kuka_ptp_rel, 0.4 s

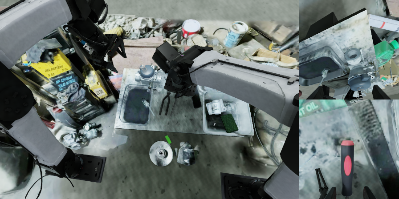R joints 45 117 87 -51 15 56, 328 -51 45, 29 -9 -95, -23 -97 2, 36. L joints -9 113 100 -75 22 -78, 371 185 130, -2 -38 -93, 93 -35 12, 65. Camera 57 3 562, 38 11 -92, 12 -99 -7

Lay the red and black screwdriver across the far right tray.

R: PTP_REL {A1 -0.05, A2 3.58, A3 -1.85, A4 4.99, A5 0.30, A6 0.92}
R: GRIP(36.3)
L: GRIP(65.2)
